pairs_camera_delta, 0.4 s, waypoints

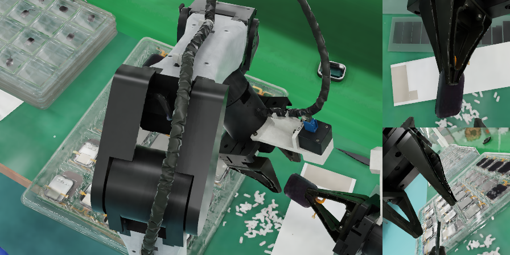R 161 90 858, -77 -48 41, 52 -11 85, 2. L 122 56 865, 54 69 49, -55 73 -41, 51. Camera 864, 0 -59 -81

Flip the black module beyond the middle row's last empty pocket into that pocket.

R: position x=+0 y=-2 z=-2 rotation rx=+46.0 ry=+28.6 rz=-23.6 grip=-2 | L: position x=-4 y=-3 z=+2 rotation rx=+0.0 ry=-0.6 rz=-0.9 grip=+1
